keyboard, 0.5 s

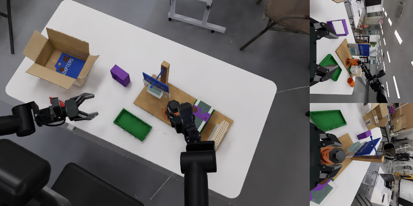R 87 1185 357, -28 57 77, 94 0 34, 54. L -255 1216 384, 96 10 27, 27 0 -96, 75. Camera 1340, 0 95 31, 100 0 0

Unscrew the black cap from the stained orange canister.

R> a4 f8 w11 x1
